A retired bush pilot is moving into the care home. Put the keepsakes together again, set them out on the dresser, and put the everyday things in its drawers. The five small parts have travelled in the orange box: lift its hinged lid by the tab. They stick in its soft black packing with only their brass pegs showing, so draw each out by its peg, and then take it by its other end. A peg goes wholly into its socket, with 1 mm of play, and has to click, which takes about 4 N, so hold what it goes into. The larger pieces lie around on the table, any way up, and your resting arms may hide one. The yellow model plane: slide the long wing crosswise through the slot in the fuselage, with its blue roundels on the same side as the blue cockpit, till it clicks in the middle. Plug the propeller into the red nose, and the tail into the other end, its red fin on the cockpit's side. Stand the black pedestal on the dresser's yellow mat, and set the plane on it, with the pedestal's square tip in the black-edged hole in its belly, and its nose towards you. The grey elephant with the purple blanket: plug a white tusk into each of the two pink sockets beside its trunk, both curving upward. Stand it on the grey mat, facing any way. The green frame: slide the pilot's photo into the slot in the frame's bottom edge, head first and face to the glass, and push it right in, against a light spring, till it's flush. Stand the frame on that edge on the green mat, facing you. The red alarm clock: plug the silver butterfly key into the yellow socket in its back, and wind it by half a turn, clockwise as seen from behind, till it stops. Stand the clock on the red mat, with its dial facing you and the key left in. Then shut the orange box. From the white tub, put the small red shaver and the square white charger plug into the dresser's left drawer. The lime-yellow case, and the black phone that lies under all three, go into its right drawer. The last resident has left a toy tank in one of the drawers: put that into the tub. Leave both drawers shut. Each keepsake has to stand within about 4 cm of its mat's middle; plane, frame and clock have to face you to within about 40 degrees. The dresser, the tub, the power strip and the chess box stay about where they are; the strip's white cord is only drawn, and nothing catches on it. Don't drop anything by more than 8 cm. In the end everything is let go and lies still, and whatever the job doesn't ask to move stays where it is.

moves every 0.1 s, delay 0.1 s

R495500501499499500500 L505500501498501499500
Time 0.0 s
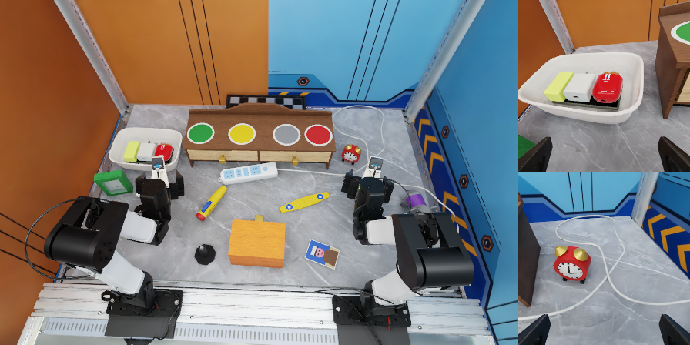C557 R580702375533534588594493468094 L415704379476531592596521519095

R490499502497498501500 L510499502497501498500
R477497503493496502500 L524496505493502496500
R464492506491495503500 L536489508491504493500
R459487507491495504500 L539488508489503492500
R460489505489496504500 L536494504485502493500
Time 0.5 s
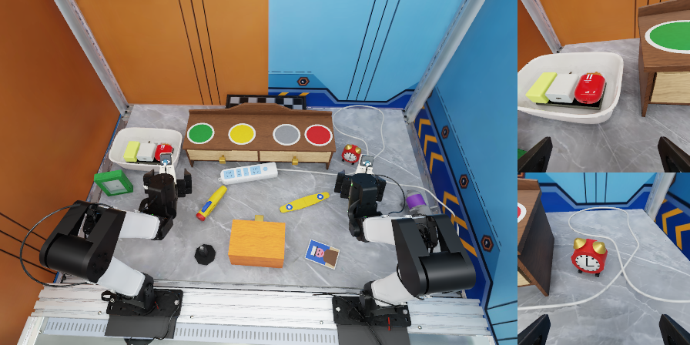C557 R573703375528541587596492473094 L422703381481536591597519513095

R464496500486497503500 L534502499481501494500
R463497498484498503500 L535504497479501494500
R474497497488500502500 L524503495484499496500
R474496497488500502500 L524500494484499496500
R472497496487500502500 L526501493483500496500
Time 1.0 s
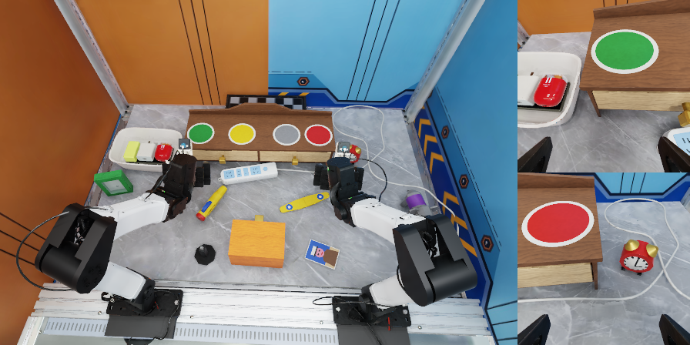C557 R554698379516554583599494485094 L440698384491553585599511503095

R464495498486499502500 L534496495482501494500
R471497498489499501500 L527499496485501495500
R473500495487499500460 L527504493484501496460
R472501493486499500460 L528507491482501496460
R466497495486498501479 L534503494482502495477
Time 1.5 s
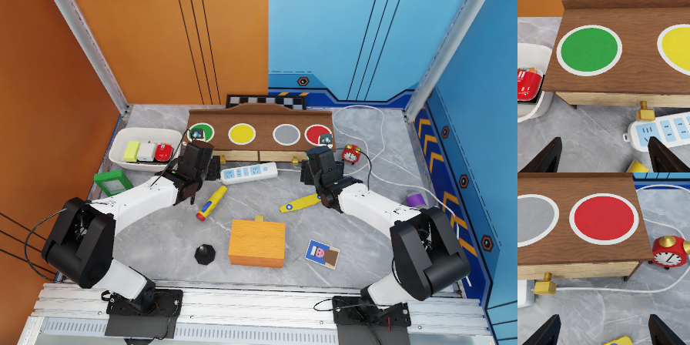C557 R540696380510564576599496491066 L452695384497565576600505500067

R470495495488498502500 L528499495486501496500
R476501496489499501500 L518507497488500497500
R481506497489500500500 L510514498490500499500
R482508499490499500500 L507517502492500499500
R483506500492499501500 L507513504494500499500
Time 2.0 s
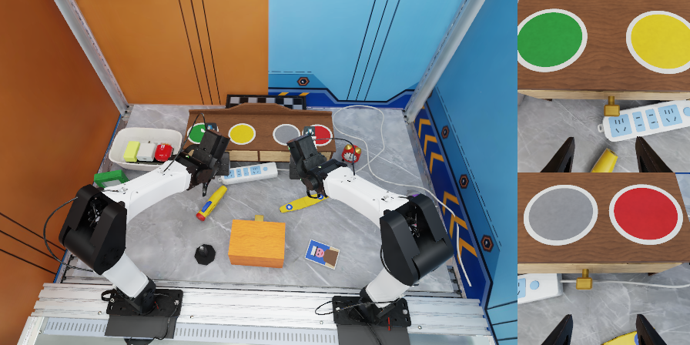C557 R529694381505573568600497495055 L462696384501575566600501497055

R488502500494500501500 L506505505497500499500
R493503502496500501500 L504501505
R496504503 L502500504
R497506504 L501501504
R498506507 L502502504
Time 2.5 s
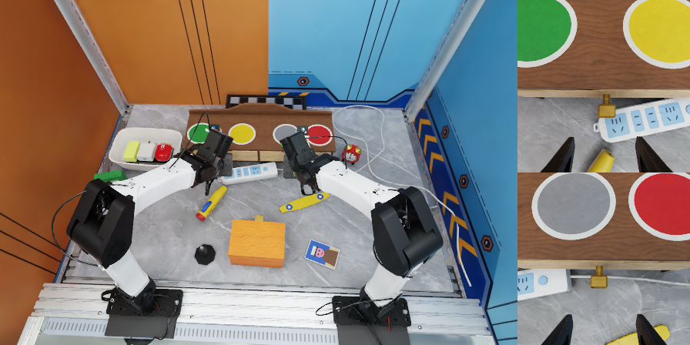C557 R525697381503577563600498497055 L463699385502578563600500497055

R497504508 L502501505
R497501509 L502500505
R496497509 L502498505
R497495509 L502497505
R497494509 L502497505
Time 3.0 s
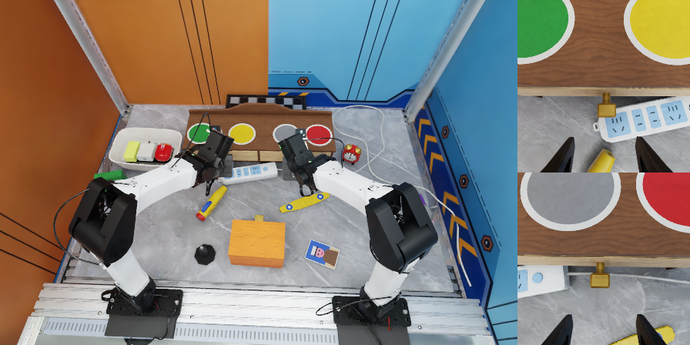C557 R525700381504579561600497498055 L463700384502578562600501496055

R497494508 L502497505
R498494508 L502497505
R498494507 L502497505
R498494507 L502497505
R498494507 L501497505
R498494507 L501497503
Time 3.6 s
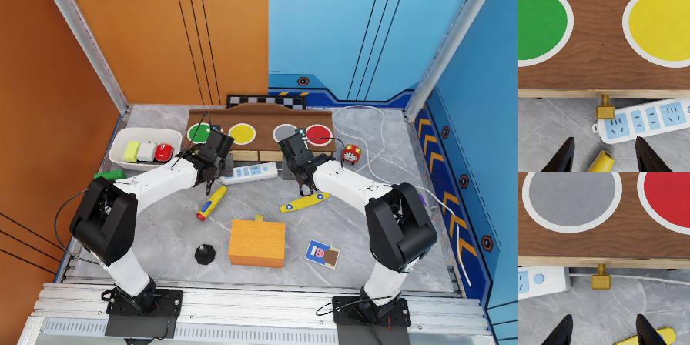C557 R524700382503579561600498498055 L464700385502578562600501496055

R498494507 L500499502
R499495506
R500497504
R501499502
R502500502
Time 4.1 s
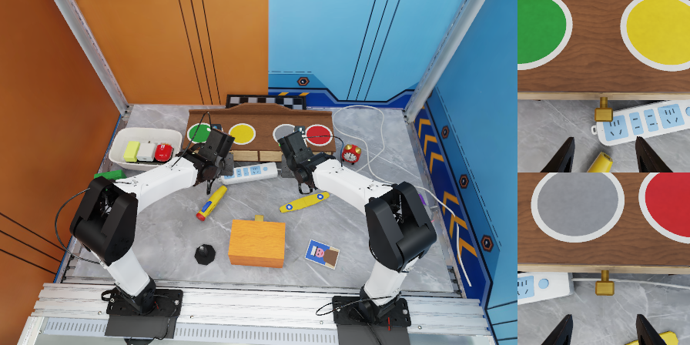C557 R524699383503578563600499497055 L464699386502578563600500497055

R502500502
R502500502
R502500501
R502500501
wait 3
R501501503 L500502501
R500503504 L500503502
R500508509501501500500 L499509507
R499511512502501501500 L500512510
R499511513 L500513511500500501500
R499509511 L501511509
R498507509 L502507508
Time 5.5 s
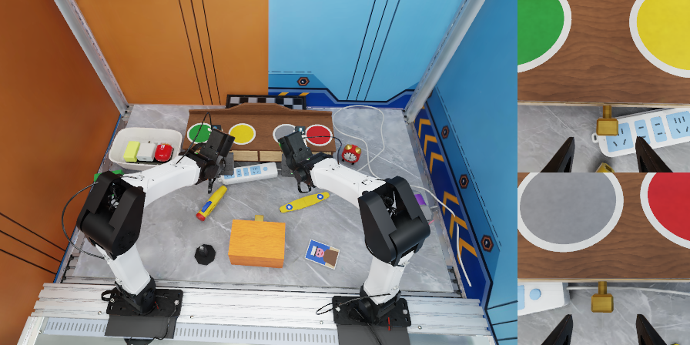C557 R524703387504577563600499496055 L464704388501579562600500498055

R498505508 L501505508
R498506508 L501504508
R498505507 L500505507
R498504506 L501505505
R497504505 L501504504
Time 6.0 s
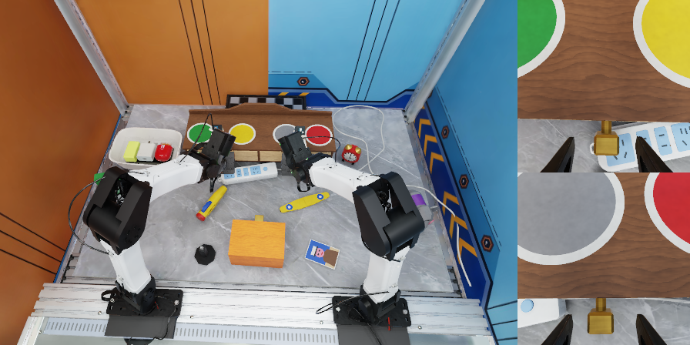C557 R524706389504577564600499495055 L464706391501578562600500499055

R497502504 L501502503
R498501502
R498500501
hold
hold
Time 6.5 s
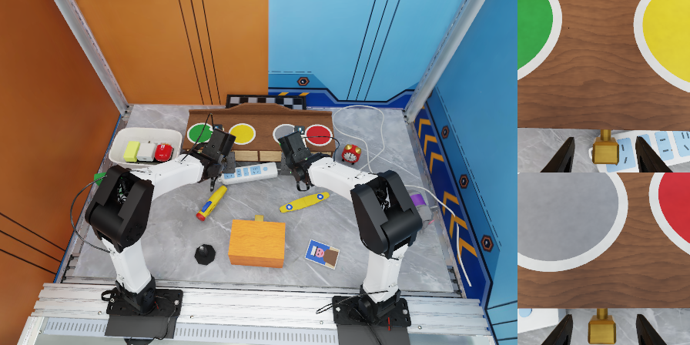C557 R524707391504577564600499495055 L464707392501578563600500498055

hold
R499500500500499500460 L500501499500501501460
R499500500500499500460 L500501499500500500460
R499500500500500500464 L500501499500500500463
R500500500500500500481 L500501499500500500480
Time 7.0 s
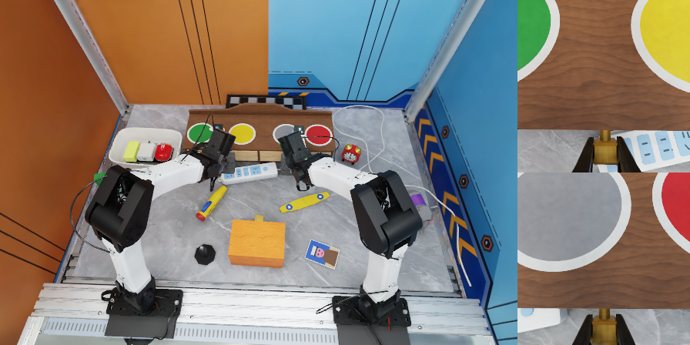C557 R524707391503577564600500496021 L464707392501578563600501497021

R500500500501500500481 L500501499500500500480
R500500500500500500481 L500501499500500500480
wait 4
R500500497 L500501496
R500500494 L500501494
R501500481 L500501480
R501500467 L500501466
R503500453 L498501453
R504500446 L498501447
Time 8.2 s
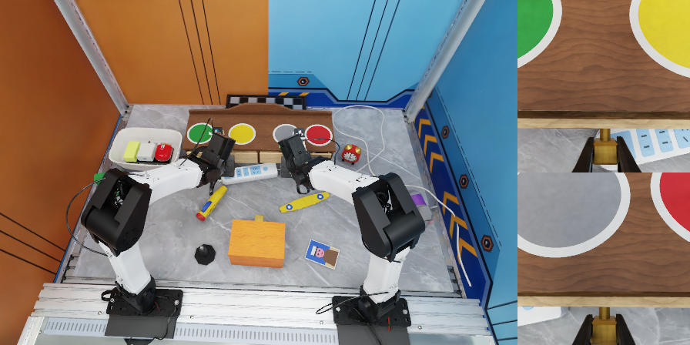C557 R524707387502576565600500496021 L464707388502577564600500497021

R504500459 L498501460
R504500459 L498501459
R504499457 L498500456
R504499461 L498500460
R504499460 L498500460
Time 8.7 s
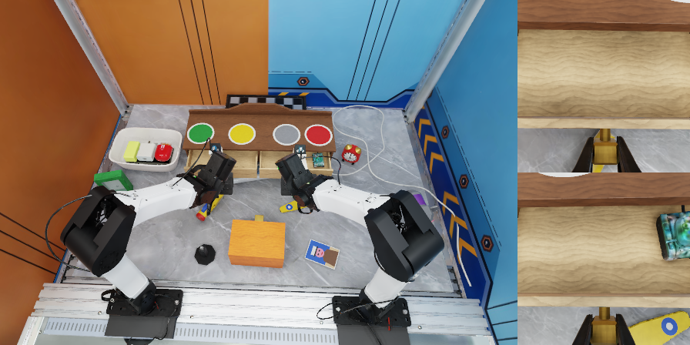C557 R523707372502576565600500496021 L463707373502576564600500497021

R504499459 L498500459
R504499459 L498500460
R504499464 L498500465
R504499473 L498500473
R504499476 L498500476
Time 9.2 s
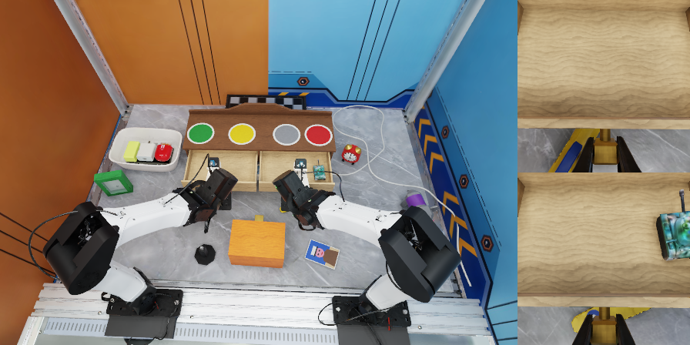C557 R523707360503576565600500496021 L463707362502577564600500497021

R504499480 L498500480
R504499482 L498499483
R504498486500501499525 L498499487499499501524
R504498488500501499525 L498499488499499501524
R504499489500501499521 L498499488499499501521
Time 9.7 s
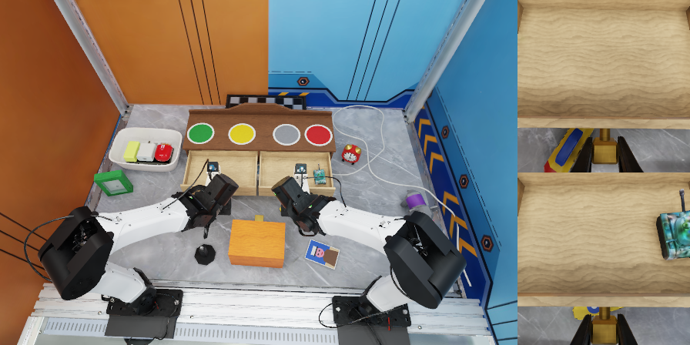C557 R522707357502576565600500496034 L463707358502577564600500497033

R507499492 L494499492
R508499492 L493498493
R508499492 L493498493
R508499492 L493498493
R508498492 L493497493
R508496491 L493495492
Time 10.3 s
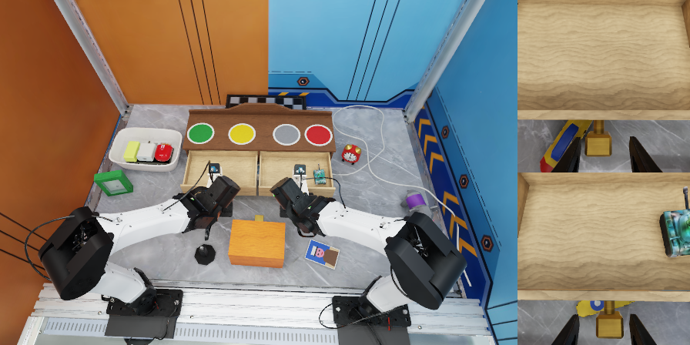C557 R522706356502576565600501496044 L464707357502577563600500497044

R507486486 L493484488
R507477482 L494475483
R506473481 L494471482
R505471484 L495469486
R506481489 L493480491500497502500
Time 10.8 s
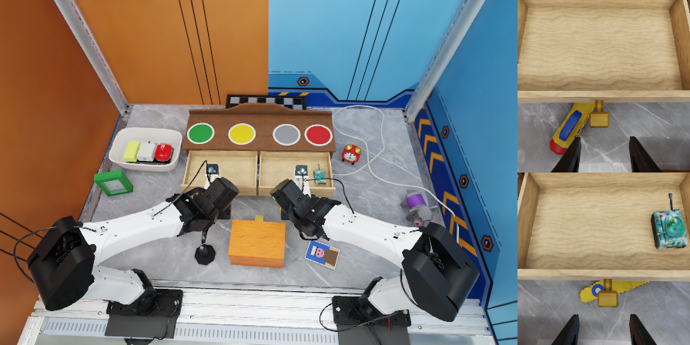C557 R522701352501576565600501497044 L464702353504578563600499495044

R508491492499502497500 L492490493500497503500
R508497495499502497500 L492495496500498503500
R506497497 L494495497
R504496499 L496494499
R503495499 L496494499
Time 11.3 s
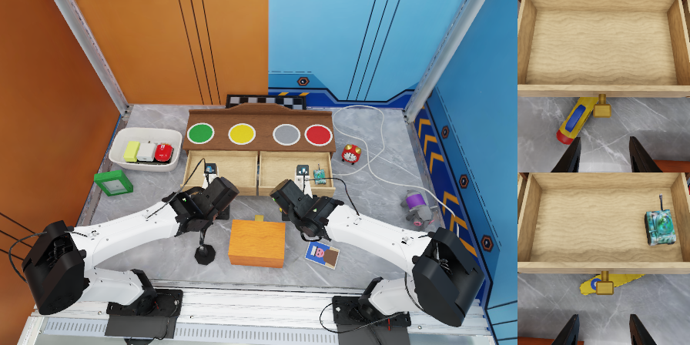C557 R522697350502577564600500496044 L463698351502578563600500496044

R503495500 L496494499
R503495500 L496494499
R503495500 L496494500
R503495500 L497494500
R502495500 L497494500
R502495500 L496494500
R501495500 L496494500
R501496499 L496494500
R501496499 L497494500
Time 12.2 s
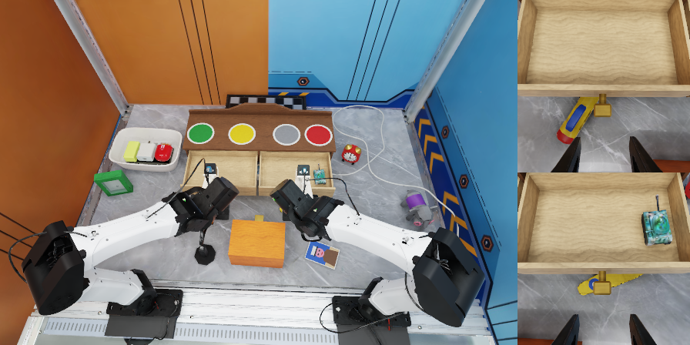C557 R523697349504577564600499495044 L463698351502578562600500496044

R500496500 L496494500
R500497500 L497494500
R500497500 L498495500
R500497500 L498495500
R500497500 L498495500
R500497500 L498495500
R500497500 L498495500
R500497500 L499495500
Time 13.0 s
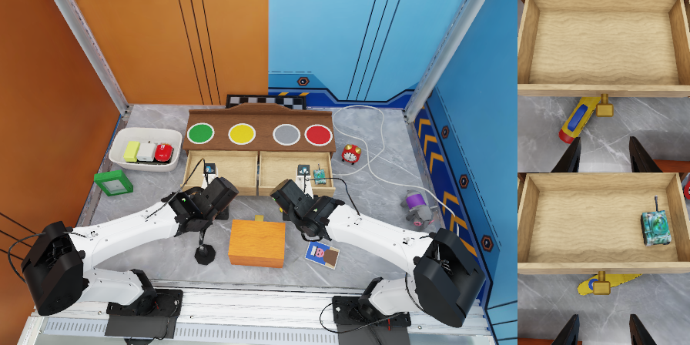C557 R523697349504577564600499495044 L462698351501578563600501497044

R500498499 L499495500
L500497500
L500497501
L500498501
L500498501
R501498504498499499500 L501497501
R503495508497499498500 L501498500
